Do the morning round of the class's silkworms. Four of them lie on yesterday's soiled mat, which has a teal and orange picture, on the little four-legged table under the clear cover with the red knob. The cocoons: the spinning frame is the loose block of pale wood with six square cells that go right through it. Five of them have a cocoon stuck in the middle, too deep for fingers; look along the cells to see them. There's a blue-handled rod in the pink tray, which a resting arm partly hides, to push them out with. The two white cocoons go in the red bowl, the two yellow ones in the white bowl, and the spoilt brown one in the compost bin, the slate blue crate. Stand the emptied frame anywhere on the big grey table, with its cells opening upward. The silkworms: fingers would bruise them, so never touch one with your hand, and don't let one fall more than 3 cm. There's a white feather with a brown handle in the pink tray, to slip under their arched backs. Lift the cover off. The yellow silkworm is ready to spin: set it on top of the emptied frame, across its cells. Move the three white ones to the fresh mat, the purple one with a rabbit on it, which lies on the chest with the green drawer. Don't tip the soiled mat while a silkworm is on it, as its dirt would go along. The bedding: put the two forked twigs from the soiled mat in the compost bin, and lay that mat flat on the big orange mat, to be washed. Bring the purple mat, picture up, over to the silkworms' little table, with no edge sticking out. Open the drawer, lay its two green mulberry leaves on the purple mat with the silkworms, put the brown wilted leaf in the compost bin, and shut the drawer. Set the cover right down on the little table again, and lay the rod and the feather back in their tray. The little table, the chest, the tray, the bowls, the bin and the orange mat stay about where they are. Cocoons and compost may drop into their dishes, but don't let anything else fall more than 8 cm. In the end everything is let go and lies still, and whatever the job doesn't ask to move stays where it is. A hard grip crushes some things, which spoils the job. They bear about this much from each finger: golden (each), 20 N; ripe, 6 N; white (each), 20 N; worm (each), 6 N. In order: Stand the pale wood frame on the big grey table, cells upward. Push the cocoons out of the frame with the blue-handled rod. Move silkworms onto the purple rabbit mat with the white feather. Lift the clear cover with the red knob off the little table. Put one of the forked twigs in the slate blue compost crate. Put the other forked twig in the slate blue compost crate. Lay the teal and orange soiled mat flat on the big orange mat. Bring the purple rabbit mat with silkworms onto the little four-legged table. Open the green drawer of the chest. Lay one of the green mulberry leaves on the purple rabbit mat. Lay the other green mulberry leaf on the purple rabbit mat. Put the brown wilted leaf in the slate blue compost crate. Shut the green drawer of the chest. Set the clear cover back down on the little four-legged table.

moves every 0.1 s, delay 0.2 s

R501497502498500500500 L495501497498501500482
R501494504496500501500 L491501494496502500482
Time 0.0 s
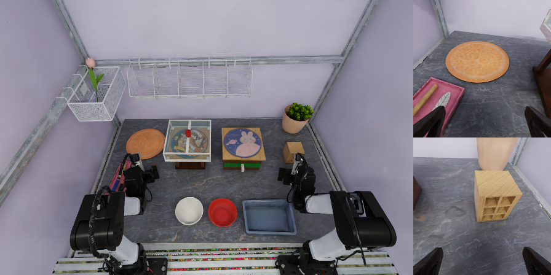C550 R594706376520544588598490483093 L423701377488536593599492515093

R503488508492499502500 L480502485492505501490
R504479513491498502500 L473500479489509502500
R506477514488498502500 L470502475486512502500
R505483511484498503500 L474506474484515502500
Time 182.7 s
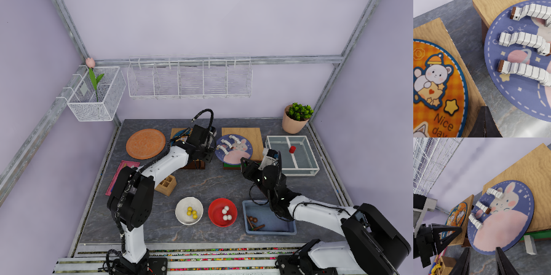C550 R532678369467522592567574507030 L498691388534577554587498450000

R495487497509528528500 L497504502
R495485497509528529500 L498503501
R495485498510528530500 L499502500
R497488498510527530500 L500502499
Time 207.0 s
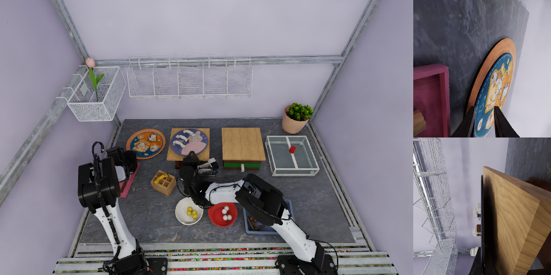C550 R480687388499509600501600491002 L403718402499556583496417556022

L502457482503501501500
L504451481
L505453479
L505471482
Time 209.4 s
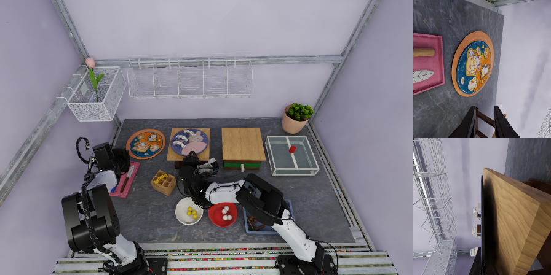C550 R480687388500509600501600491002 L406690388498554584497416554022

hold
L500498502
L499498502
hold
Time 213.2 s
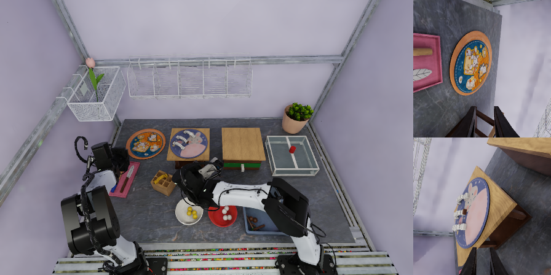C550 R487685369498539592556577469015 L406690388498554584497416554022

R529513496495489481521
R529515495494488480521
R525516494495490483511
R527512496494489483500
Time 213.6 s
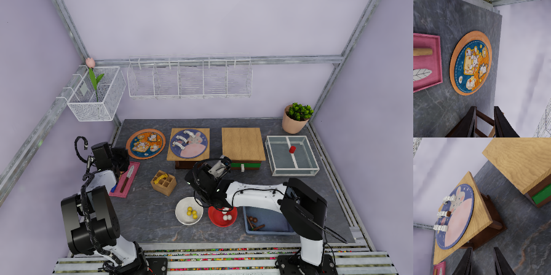C550 R498688368497545589572562471036 L406690388498554584497416554022

R530514495493488481500
R525515494494490483500
R529515495494489482500
R531517493493488480500
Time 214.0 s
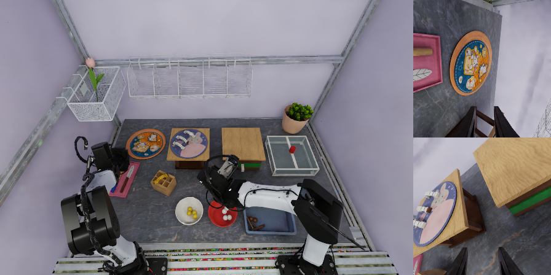C550 R508690367497551586583549474036 L406690388498554584497416554022

R526517493494490483500
R529515494494489482500
R531516494493487480500
R541520492491486476500
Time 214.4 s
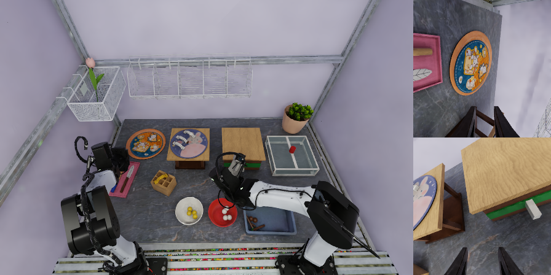C550 R517692366497556583591535479036 L406690388498554584497416554022

R544520493491486475500
R528516493493488481500
R524520494493488482500
R523523496493488483500
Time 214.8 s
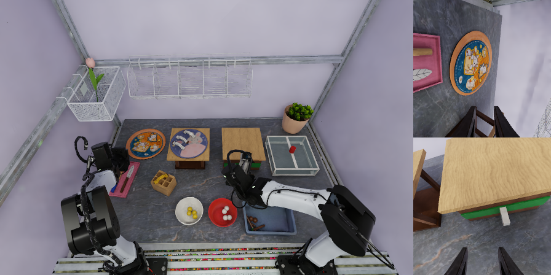C550 R530695365501562578598515486036 L406690388498554584497416554022

R522530501494491485500
R516533505496492489500
R505534511498494494500
R499537515499495496500
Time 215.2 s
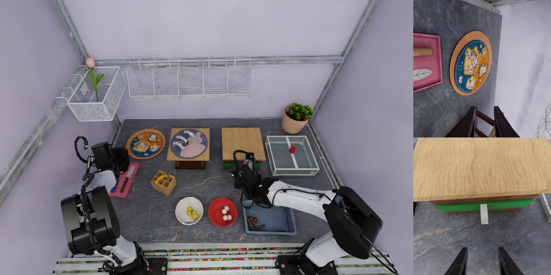C550 R537701364504567574600501493036 L406690388498554584497416554022

R497530512500497498500
R496520514
R496512516
R497510514
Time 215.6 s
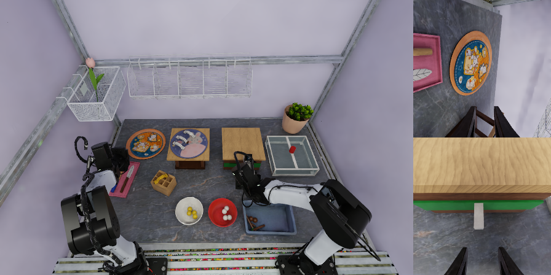C550 R538709368504568573600498496036 L406690388498554584497416554022

R496508515
R494504516
R494503518
R495504515
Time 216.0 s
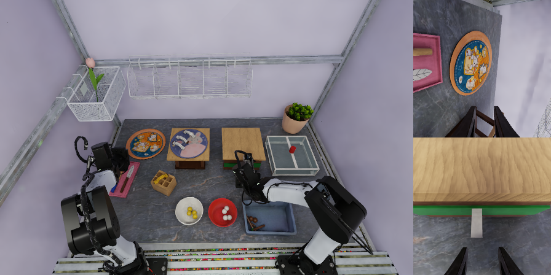C550 R539710371504568573600498496036 L406690388498554584497416554022

R495506513
R495506512
R496506513
R496506513
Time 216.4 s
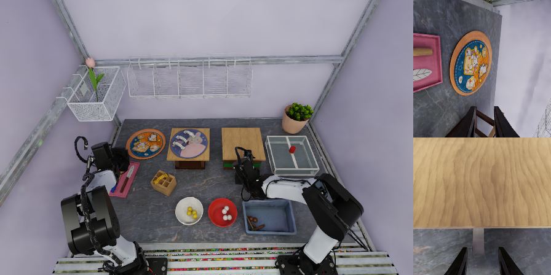C550 R539710374504568573600498496036 L406690388498554584497416554022

R496506510
R495506507
R495506505
R495506505
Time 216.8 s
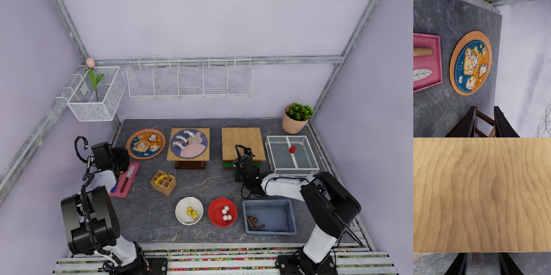C550 R539710376504568573600498496036 L406690388498554584497416554022

R496506505
R496506505
R496505504
R497502503
R498499502
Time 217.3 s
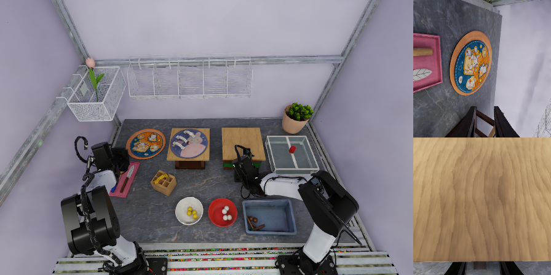C550 R538711377504568573600497497036 L406690388498554584497416554022

hold
hold
hold
hold
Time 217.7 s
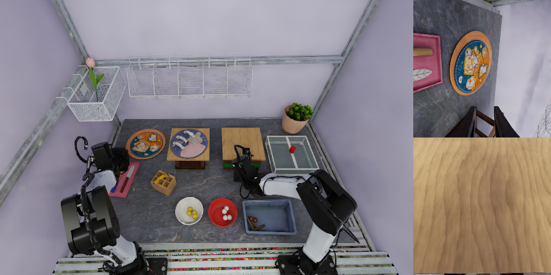C550 R537711378503567574600498497036 L406690388498554584497416554022

R500501499499500500464
R500501499499500500464
R500501499499500500485
R500501499500499499489
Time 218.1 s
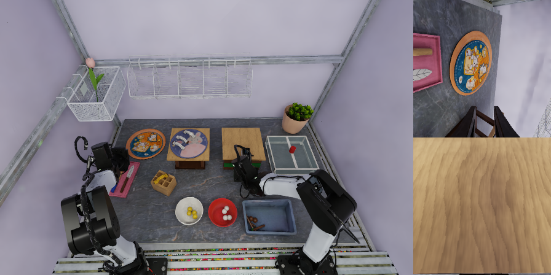C550 R537711378503567574600499497012 L406690388498554584497416554022

R500501499500499499489
R501501499499499499489
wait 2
R500501492
R500501484
R500501471
R502502460
R502502453
R502501455
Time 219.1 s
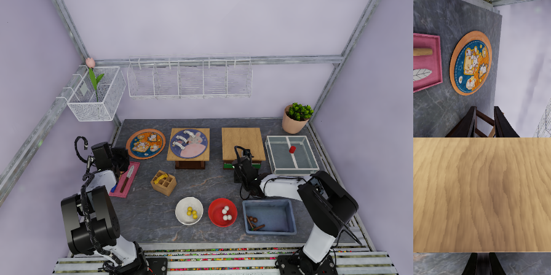C550 R537711373503567574600499497012 L406690388498554584497416554022

R503501466
R503501470
R503501473
R503501472
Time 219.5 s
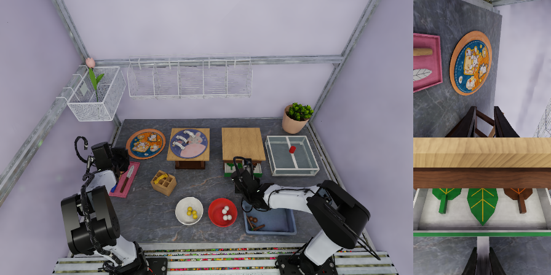C550 R537711363503567574600499497012 L406690388498554584497416554022

R503501474
R503501479
R503501482
R504501483
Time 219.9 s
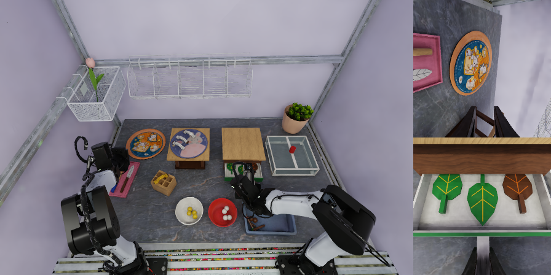C550 R537711358503567574600499497012 L406690388498554584497416554022

R504501482
R504501481
R503501482
R504501485
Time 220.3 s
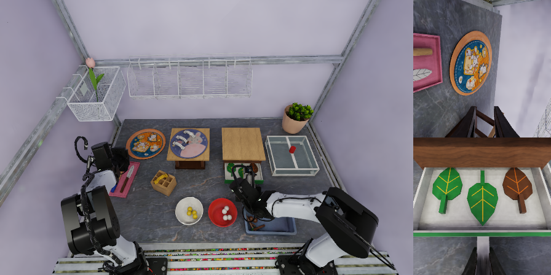C550 R537711355503567574600499497012 L406690388498554584497416554022

R504501488
R504501490
R504501491
R504501491
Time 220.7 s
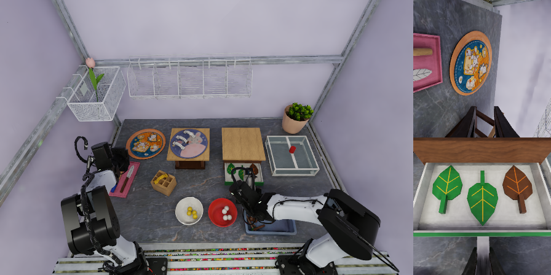C550 R537711353503567574600499497012 L406690388498554584497416554022

R504501493
R504501496
R503501498
R503501499
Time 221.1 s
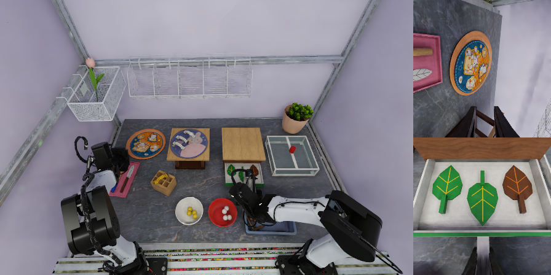C550 R537711351503567574600499497012 L406690388498554584497416554022

R503501499
R503500499
R502500500
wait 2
R501500500500500499523
R501500500500500499523
R501500501501501500519
R498498504502502503500
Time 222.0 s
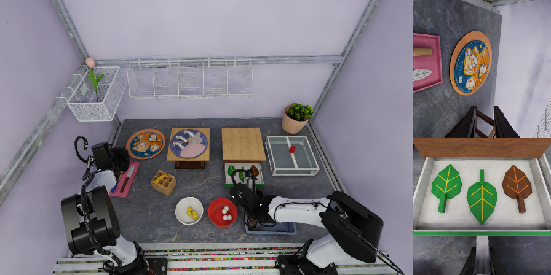C550 R538712350504568573600495498033 L406690388498554584497416554022

R497497504503502503500
R496497504502502503500
R497498504502502503500
R497498503502501503500
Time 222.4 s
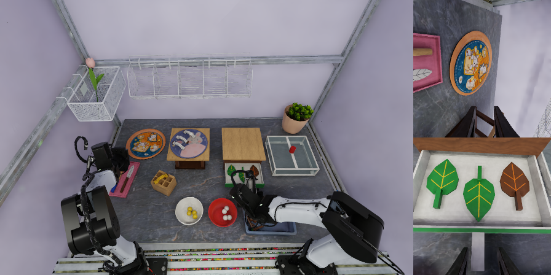C550 R538712350505568573600495498034 L406690388498554584497416554022

R497493502
R499489501
R499477500
R499465500
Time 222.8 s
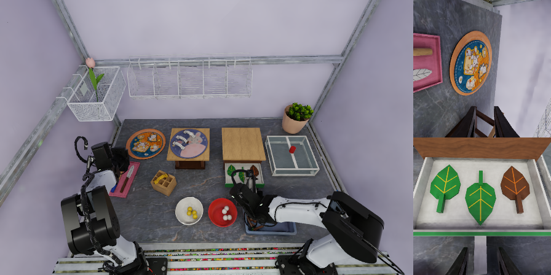C550 R538711351504567574600497497034 L406690388498554584497416554022

R498460506498500500500
R500464509495500499500
R504473517489500497500
R506479523483499497500
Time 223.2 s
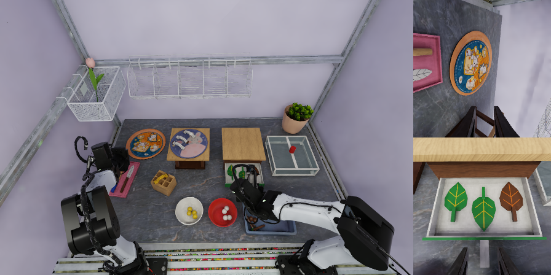C550 R535699353502565576600501497034 L406690388498554584497416554022

R505484524481497497500
R503492520479495497500
R502501508481494496490
R501504502484494496490
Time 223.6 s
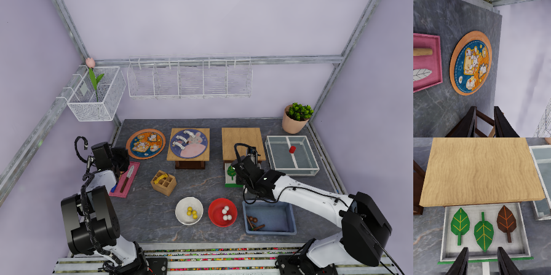C550 R537689365504572569600501493034 L406690388498554584497416554022

R500507495488494497494
R500507494491495498500
R500506495493497499500
R500504497495497499500
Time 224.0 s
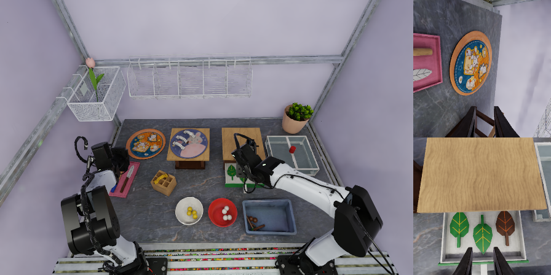C550 R537689366504578562600498495024 L406690388498554584497416554022

R499503498496498500500
R499502499497498500500
hold
hold
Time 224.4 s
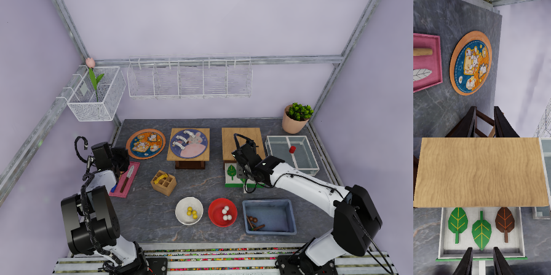C550 R537690365503581559600498497024 L406690388498554584497416554022

hold
hold
hold
R500504506503501500500
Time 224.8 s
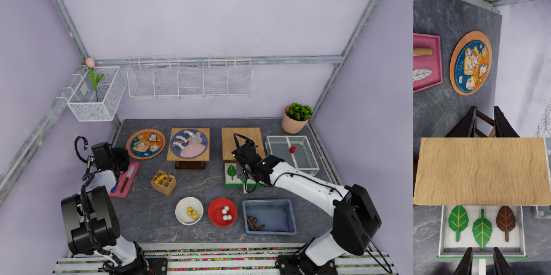C550 R537690365503581558600498498024 L406690388498554584497416554022

R501509511506501500500
R501516518509502500500
R503522522512503499500
R503524525513504498500
R502521528515504499500
R502517527515503500500
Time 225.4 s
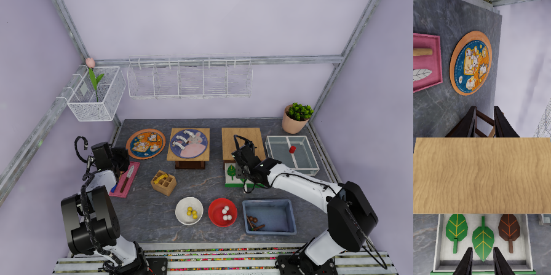C550 R537697369504578563600497497024 L406690388498554584497416554022

R502515523514503500500
R502508517511502500500
R501508512509502501500
R502508508507502501500
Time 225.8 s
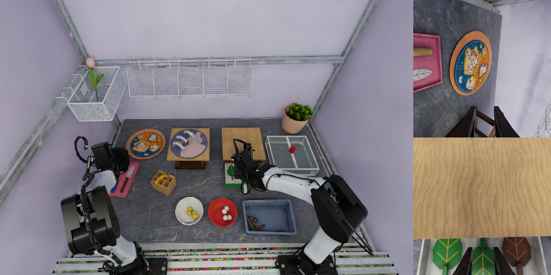C550 R537703375505572570600497495024 L406690388498554584497416554022

R503511505505502500500
R504512503503502499500
R504512501502502499500
R505511500502502499500
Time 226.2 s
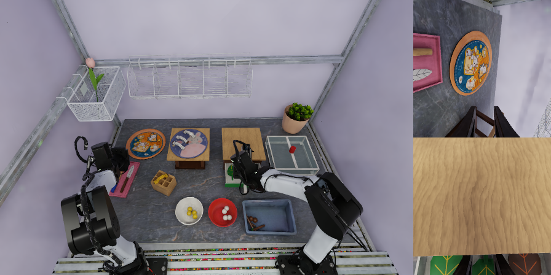C550 R536705377504569572600499495024 L406690388498554584497416554022

R505512499502502499500
R506511499502502499500
R506511499502502499500
R506508499502502499500
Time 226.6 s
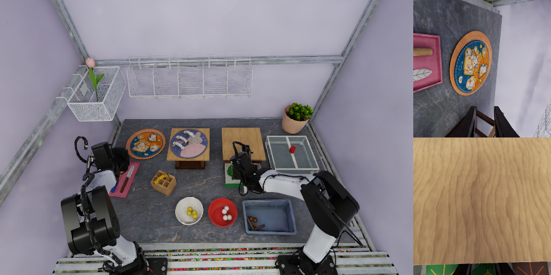C550 R536708378504569572600499495024 L406690388498554584497416554022

R505506499502502499500
R505504499
R505504499
R506505499
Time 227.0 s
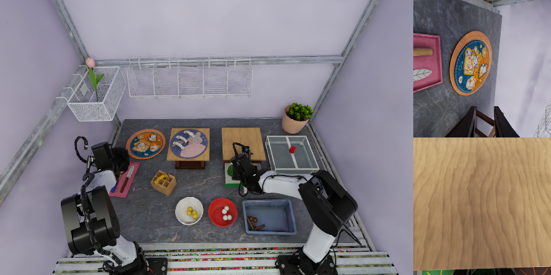C550 R536709378504568573600499495024 L406690388498554584497416554022

R506505499
R505504498
R503502499
hold
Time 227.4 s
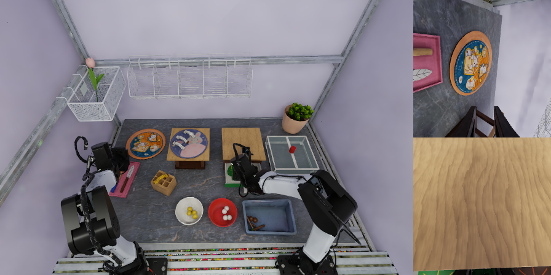C550 R537710377505568573600498494024 L406690388498554584497416554022

hold
hold
hold
R499500499500500500476
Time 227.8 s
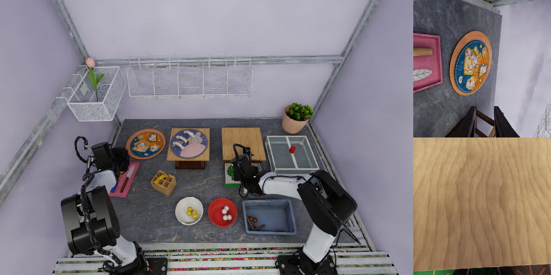C550 R538710378506567574600498493024 L406690388498554584497416554022

R499500500500500500476
R500500500500500500492
hold
hold
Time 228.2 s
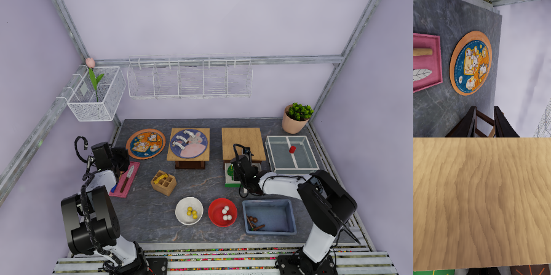C550 R538710378506567574600498493005 L406690388498554584497416554022

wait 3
R499493500
R499487500
R499478497
R500470494
R498459492
R494451492
R487438494
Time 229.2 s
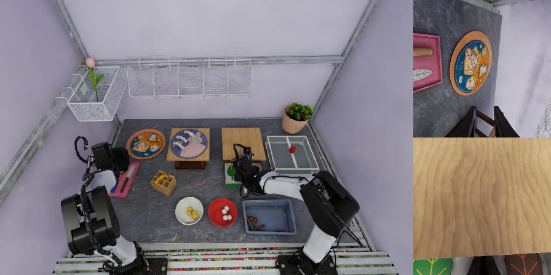C550 R539707376508569572600496493005 L406690388498554584497416554022

R484430494
R483426498
R485428498
R482447502501500499496
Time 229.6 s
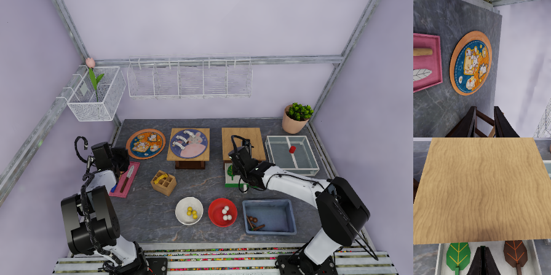C550 R533688377506566575600499494005 L406690388498554584497416554022

R478466507501499498496
R480486508500499496496
R475497514500499496496
R472496518503499498496
